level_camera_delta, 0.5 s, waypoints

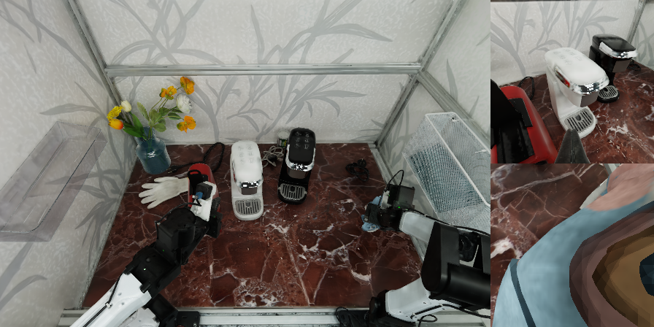R 481 825 442, 19 85 50, 93 0 -36, 66. L -86 599 370, 40 27 88, 91 1 -42, 0. Camera 861, -1 76 65, 100 1 0

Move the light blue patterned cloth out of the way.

R499499501501500500531 L500500500500500500500
